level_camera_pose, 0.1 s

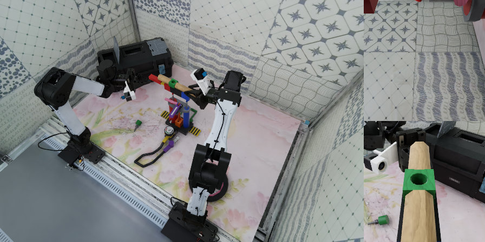R 28 650 568, -80 30 52, 54 -1 84, 24. L -165 746 712, 100 0 -5, 0 100 1, 0. Camera 964, 0 84 55, 100 0 0
R507662392420530552554499584024 L459687428600500495500600501000

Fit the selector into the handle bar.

R508666395421531553555500583000 L459687427600500493500600500000
